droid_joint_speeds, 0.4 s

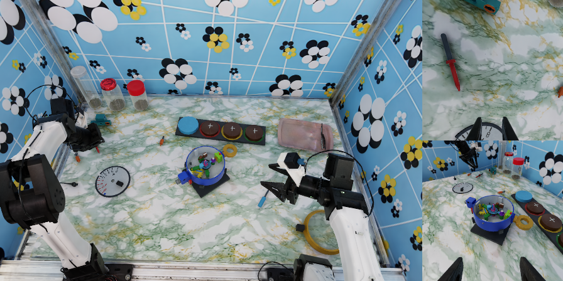R joints -10 56 41 -34 -64 -47, 247 -196 214, 44 83 -34, 88 -47 0, 58. L joints 16 106 82 -43 16 -12, 426 382 100, 42 -16 -90, 35 -88 32, 21. Camera -93 -31 884, 56 1 -83, 2 -100 1

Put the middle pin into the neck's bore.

[0.00, 0.00, 0.00, 0.00, 0.00, 0.00, 0.38, 0.19, 0.27, 0.01, 0.13, 0.02, -0.18, 0.78]
